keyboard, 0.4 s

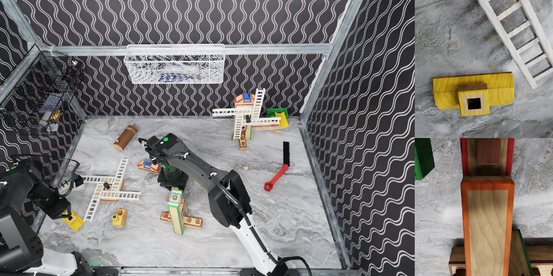R -126 805 390, 0 100 -10, 98 -2 -19, 45. L -523 814 310, 6 100 -2, 81 -6 -59, 45. Camera 914, -1 79 62, 100 1 0

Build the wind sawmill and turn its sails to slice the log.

L> f12
